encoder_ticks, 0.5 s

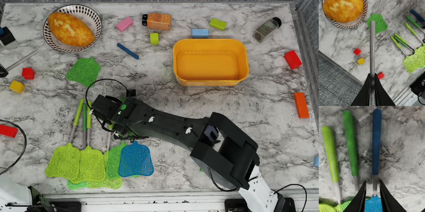R joints 59 126 93 -51 8 57, 245 61 14, 17 1 -99, 3 -100 0, 27. L joints 24 108 105 -82 19 73, 362 402 193, 20 -26 -94, -77 -64 1, 8. Camera 6 -4 850, 36 -2 -93, -2 -100 2
2718,3482,3108,1468,2141,2698,27,2317,3282,3246,1114,2261,2879,8

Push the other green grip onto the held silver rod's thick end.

2717,3454,3152,1389,2140,2697,28,2317,3282,3246,1114,2261,2879,0
